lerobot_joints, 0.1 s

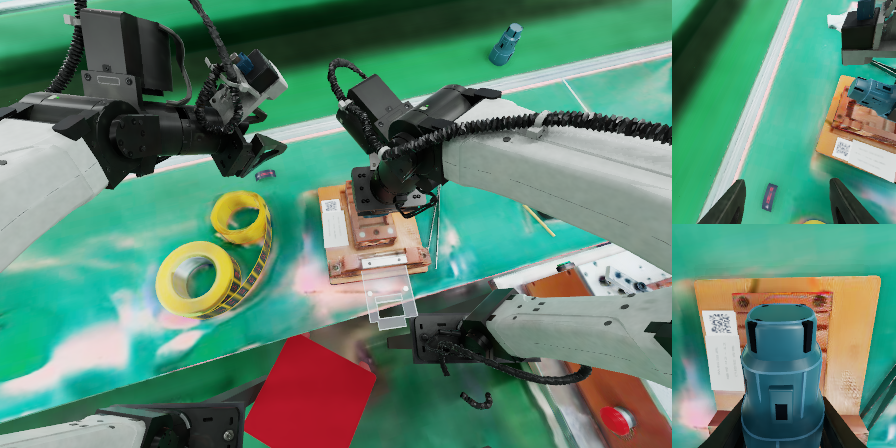R joints 39 81 54 -52 3 32, 251 -151 91, 19 3 -98, -15 -99 -6, 45. L joints -9 95 73 -26 33 42, 363 -6 191, 29 -72 -63, -95 -26 -15, 57. Camera 51 -18 559, 36 -11 -93, -28 -96 1
{"right_j1.pos": 38.8, "right_j2.pos": 81.0, "right_j3.pos": 54.3, "right_j4.pos": -52.5, "right_j5.pos": 2.8, "right_j6.pos": 32.2, "right_grip.pos": 48, "left_j1.pos": -8.6, "left_j2.pos": 95.1, "left_j3.pos": 72.8, "left_j4.pos": -26.2, "left_j5.pos": 32.9, "left_j6.pos": 42.3, "left_grip.pos": 61}

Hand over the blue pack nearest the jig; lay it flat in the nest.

{"right_j1.pos": 38.8, "right_j2.pos": 81.0, "right_j3.pos": 54.3, "right_j4.pos": -52.5, "right_j5.pos": 2.8, "right_j6.pos": 32.2, "right_grip.pos": 1, "left_j1.pos": -9.0, "left_j2.pos": 94.6, "left_j3.pos": 71.1, "left_j4.pos": -27.0, "left_j5.pos": 32.9, "left_j6.pos": 41.8, "left_grip.pos": 62}
